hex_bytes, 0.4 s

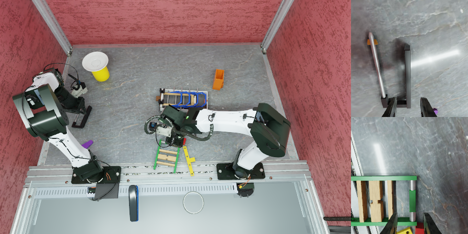R -19 850 326, -34 94 6, 19 0 98, 35. L -436 860 466, 16 99 -1, 97 -16 -19, 29. Camera 917, 0 89 46, 100 0 0

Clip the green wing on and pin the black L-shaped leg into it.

800800800800800800A8F8028068047EF8097FCB4C
